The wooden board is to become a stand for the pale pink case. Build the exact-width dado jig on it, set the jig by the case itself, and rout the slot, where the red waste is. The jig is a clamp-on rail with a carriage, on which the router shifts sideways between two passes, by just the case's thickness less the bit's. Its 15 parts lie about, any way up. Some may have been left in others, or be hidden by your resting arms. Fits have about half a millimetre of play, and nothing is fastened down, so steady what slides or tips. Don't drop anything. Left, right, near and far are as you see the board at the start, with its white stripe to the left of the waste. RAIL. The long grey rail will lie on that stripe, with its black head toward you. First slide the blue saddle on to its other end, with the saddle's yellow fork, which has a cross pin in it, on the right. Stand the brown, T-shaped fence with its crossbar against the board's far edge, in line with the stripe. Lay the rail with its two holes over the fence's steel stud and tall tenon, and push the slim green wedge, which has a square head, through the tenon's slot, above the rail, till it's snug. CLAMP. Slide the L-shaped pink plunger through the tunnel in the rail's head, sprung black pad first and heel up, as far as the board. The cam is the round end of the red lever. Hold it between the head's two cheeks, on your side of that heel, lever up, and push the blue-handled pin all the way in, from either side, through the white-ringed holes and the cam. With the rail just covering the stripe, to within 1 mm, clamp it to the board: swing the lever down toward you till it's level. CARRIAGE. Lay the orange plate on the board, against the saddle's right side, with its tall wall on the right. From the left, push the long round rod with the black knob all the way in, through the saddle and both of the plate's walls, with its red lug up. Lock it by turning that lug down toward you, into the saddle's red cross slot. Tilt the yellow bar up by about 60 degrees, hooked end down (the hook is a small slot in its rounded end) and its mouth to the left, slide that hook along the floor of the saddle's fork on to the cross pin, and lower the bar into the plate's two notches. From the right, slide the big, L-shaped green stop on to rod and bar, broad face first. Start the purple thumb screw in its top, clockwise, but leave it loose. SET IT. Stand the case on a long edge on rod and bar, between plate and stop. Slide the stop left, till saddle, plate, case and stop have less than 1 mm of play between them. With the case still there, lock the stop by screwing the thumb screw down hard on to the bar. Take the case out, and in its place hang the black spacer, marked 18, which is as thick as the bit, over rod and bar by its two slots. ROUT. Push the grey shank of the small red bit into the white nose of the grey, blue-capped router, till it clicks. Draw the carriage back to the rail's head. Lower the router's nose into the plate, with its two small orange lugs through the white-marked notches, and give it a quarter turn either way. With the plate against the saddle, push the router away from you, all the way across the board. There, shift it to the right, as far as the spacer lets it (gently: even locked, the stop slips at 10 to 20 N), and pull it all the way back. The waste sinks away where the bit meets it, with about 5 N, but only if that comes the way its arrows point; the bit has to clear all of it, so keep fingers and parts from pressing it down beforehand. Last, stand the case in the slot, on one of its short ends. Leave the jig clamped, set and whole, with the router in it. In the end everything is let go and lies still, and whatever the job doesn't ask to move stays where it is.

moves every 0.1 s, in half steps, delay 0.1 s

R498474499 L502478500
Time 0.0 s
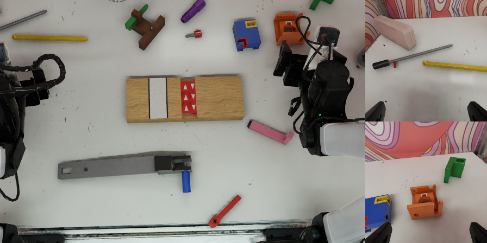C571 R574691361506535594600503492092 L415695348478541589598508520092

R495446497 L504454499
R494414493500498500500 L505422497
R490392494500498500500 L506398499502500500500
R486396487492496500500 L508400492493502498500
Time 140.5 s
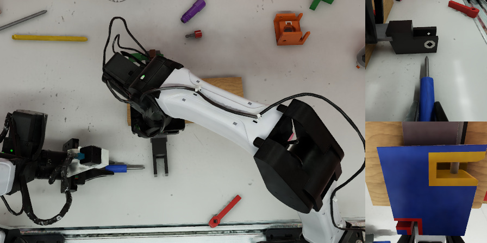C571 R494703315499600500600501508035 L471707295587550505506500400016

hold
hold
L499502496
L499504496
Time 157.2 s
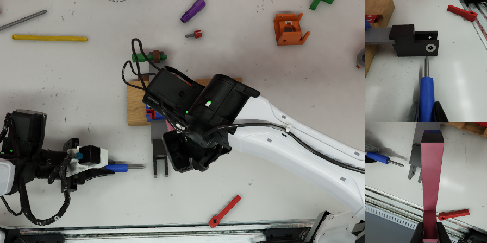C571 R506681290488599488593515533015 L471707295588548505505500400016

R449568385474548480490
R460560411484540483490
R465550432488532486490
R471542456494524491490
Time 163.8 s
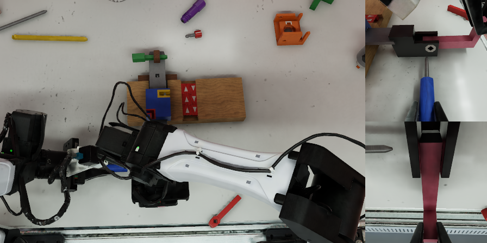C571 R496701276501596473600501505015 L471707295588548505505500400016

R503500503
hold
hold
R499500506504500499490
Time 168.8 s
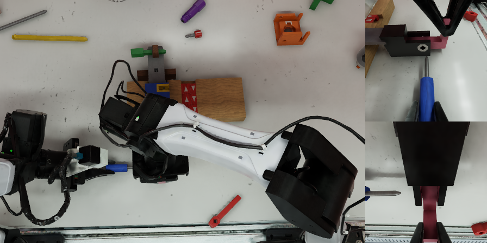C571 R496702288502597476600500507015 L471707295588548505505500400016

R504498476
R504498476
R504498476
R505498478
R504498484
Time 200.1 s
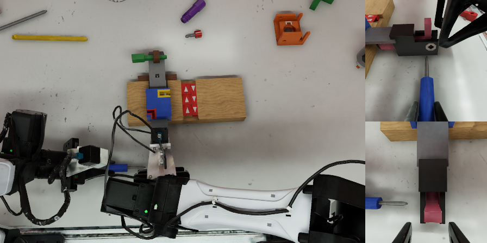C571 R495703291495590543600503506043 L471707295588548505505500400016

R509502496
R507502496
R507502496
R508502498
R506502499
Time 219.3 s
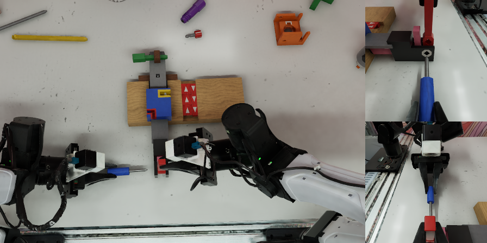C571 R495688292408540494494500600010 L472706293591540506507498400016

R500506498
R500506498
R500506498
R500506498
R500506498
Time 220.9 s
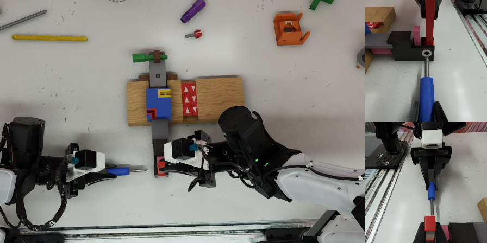C571 R494692292409541494494502600010 L472706293591540506507498400016

R501500512
R500494510
R500494510
R500494510
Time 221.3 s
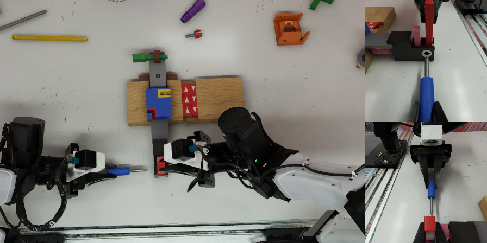C571 R494693292409541494494501600010 L472706293591540506507498400016

R500494510
R499494506
R499496506
R499496506
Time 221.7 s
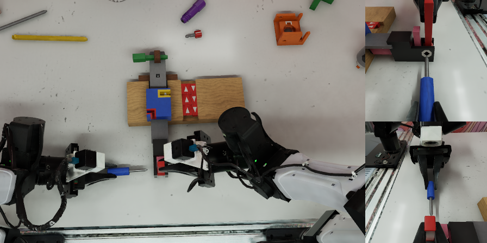C571 R494692293409541494494501600010 L472706293591540506507498400016

R501498504
hold
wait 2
L506502501
L510504500499504502490
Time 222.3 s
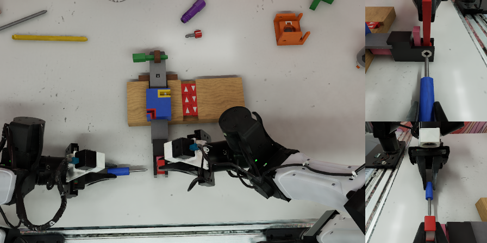C571 R494692293409540495495500600010 L472706293591540506508498400016

L513504501
L516506504499504504490
L510504508
L507502513
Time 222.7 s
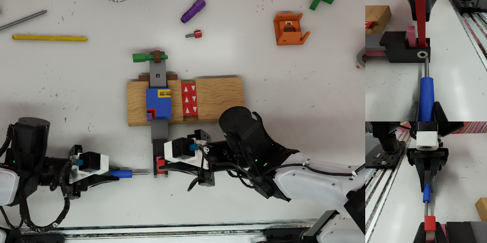C571 R494692293409540495495500600010 L474707291591541503505498400016

L503500514
L503498514
L503498514
L503498514
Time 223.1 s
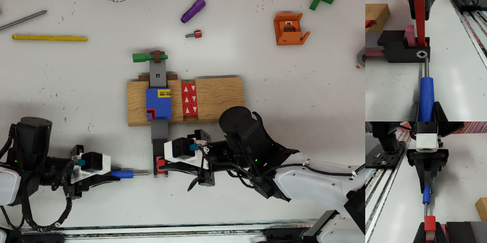C571 R494692293409540495495500600010 L474707292591542503505498400016

L502498510
L501498506
hold
hold
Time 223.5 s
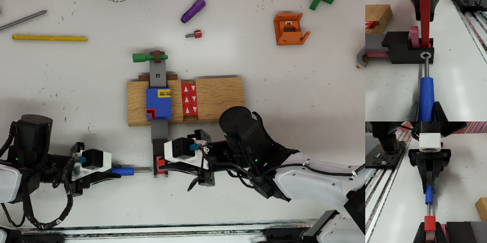C571 R494692293409540495495500600010 L474707293591542504505498400016

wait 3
L504500501
L508500500
L515500501
L517500502
L517500502
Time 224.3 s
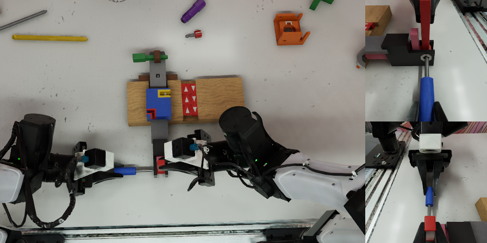C571 R494692293409540495495500600010 L476707293591542504505498400015

L517498502
L515498501
L509498502
L504498501
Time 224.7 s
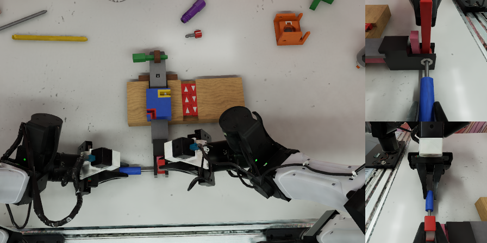C571 R494692293409540495495500600010 L478707293590543503505498400016

hold
hold
hold
hold
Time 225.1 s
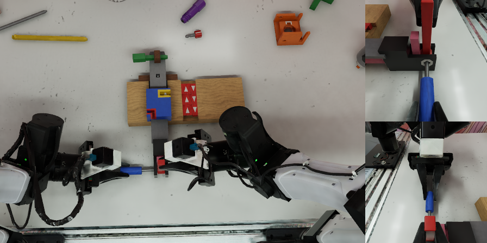C571 R494692293409540495495500600010 L479707294590543503505497400016

hold
hold
hold
hold
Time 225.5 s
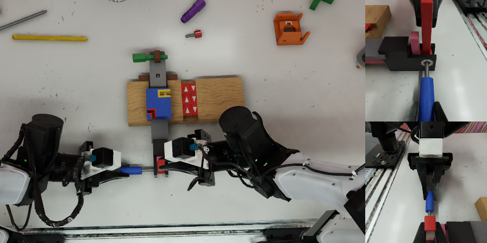C571 R494692293409540495495500600010 L479707294590543504505498400016

hold
hold
R498496500 L506496499
R498494499 L510496500
R496494501 L516496500
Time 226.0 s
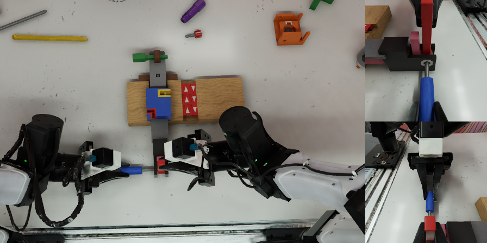C571 R494692293409541495495500600010 L479707294590543504506498400015

R496496501 L520496499
R497496503 L521496501
R497496503 L521496501
R497496505 L518496500
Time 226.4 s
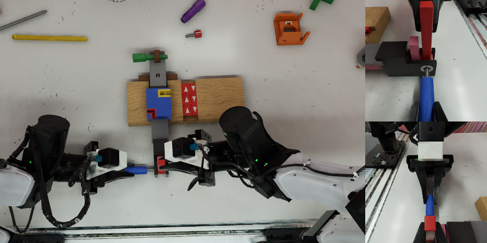C571 R494692293409541495495500600010 L482707294590543504506499400015

R497496503 L518496500
R497496503 L519496502
R497496503 L518496500
R499496502 L515496501
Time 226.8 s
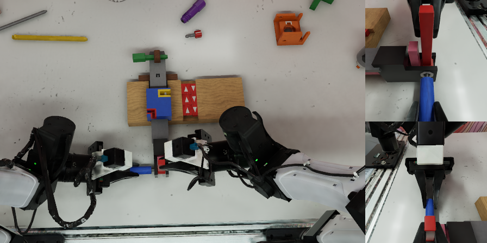C571 R494692293409541495495501600010 L484707294590543505506499400015

R499496502 L508496500
R499496502 L506496501
R499496502 L506496501
R499496502 L504496501
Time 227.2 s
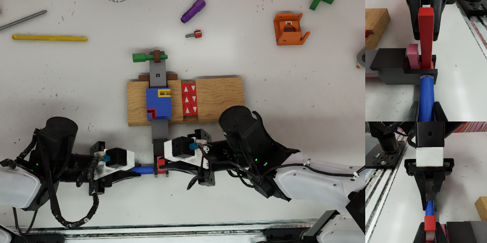C571 R494692293409541495495501600010 L485707294590543505506498400015

R499496502 L504496501
R499496502 L504496501
R499496502 L504496501
L504496501
L504496499
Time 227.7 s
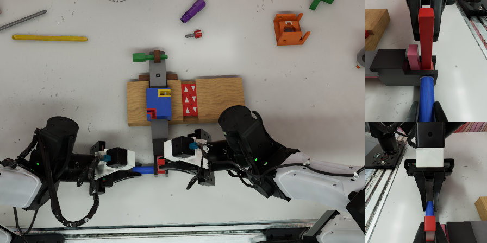C571 R494692293409541495495501600010 L485707294590543505506498400015

L502496500
hold
hold
L502496500
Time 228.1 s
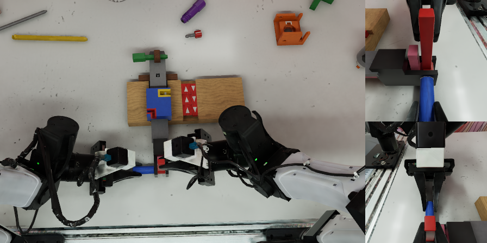C571 R494692293409541495495501600010 L485707294590543505506498400015

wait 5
L502496500500500500518
L502498500500500500518
L502498500500500500515
L492510500
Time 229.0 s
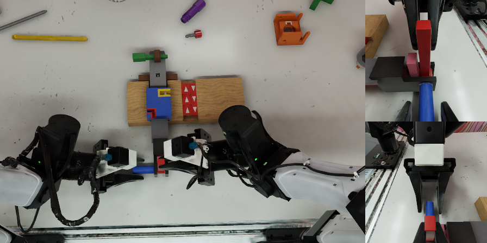C571 R494692294409541495495501600010 L487705294591541503503499400032

L489516499495494505500
L489516499496496507500
L475508498496496507500
L460502497496494507500
L446492497497496505500
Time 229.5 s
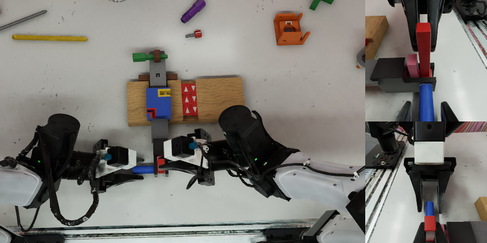C571 R494692294409541495495501600010 L486705294591541503503499400032

L441492488
L458486479491504504540
L475474475491508504540
L484458483488506503540
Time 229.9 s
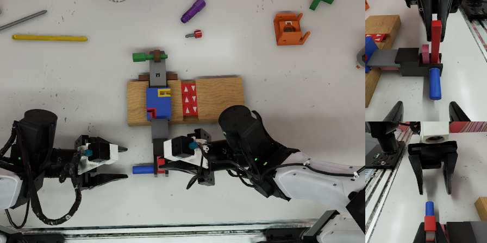C571 R494692294409541495495501600010 L478702296591542509509501400050

L480450495487502505521
L469450501476496510512
L463452501466492514500
L454454507452482522500
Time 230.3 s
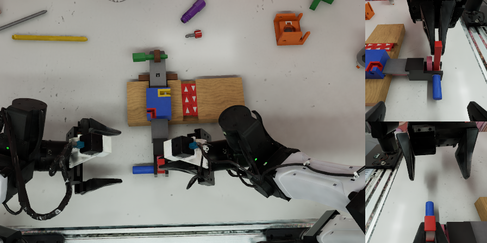C571 R494692294409541495495501600010 L476692298590542509509502400091

L446456507441474529500
L444466516429462540500
L443478518421450548500
L453494520416440553500
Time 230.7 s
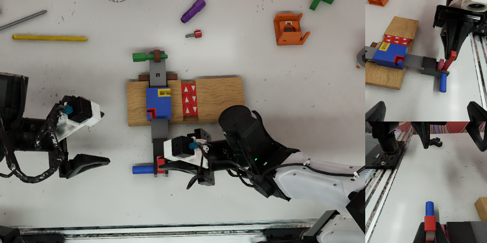C571 R494692293409541495495501600010 L469680305583555512524484404091

L460508522415430558500
L478516528422422560500
L492516535430416560500
L509520545445406561500
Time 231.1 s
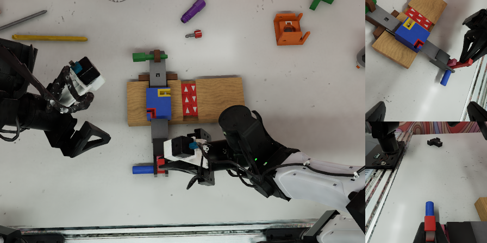C571 R494692293409541495495501600010 L466677311566574511551466421091

L519522553456400564500
L542530562470394563500
L558536570482388562500
L571556571495394557500
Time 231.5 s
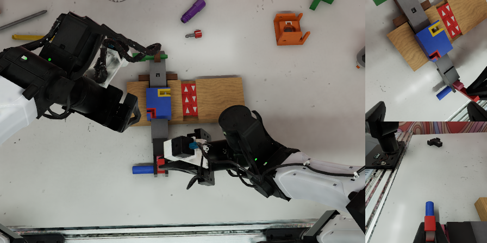C571 R494692293409541495495501600010 L477679319535593513587473459091

L575568570507400552500
L554588559510422541500
L535598549512440530500
L504568532509460520500
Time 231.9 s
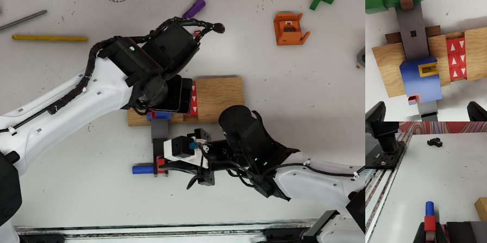C571 R494692293409541495495501600010 L495691326509598520600493494091

L489532531510474514500
L488502526510484508500
L491494521510490508500
L488498517506492509500
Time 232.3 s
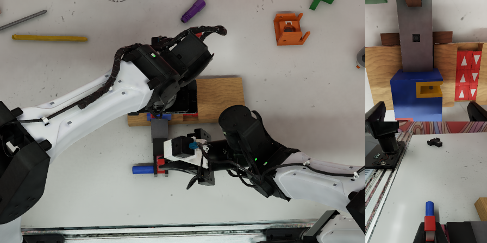C571 R494692293409541495495501600010 L496697328502598522600497505091

L487498514506494509500
L488502509502496508500
L486510501500498508500
L489510499498498507500
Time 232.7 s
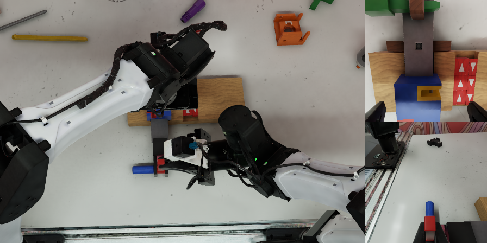C571 R494692293409541495495501600010 L496695330501597525600497507091

L491508498
L495504497
hold
hold
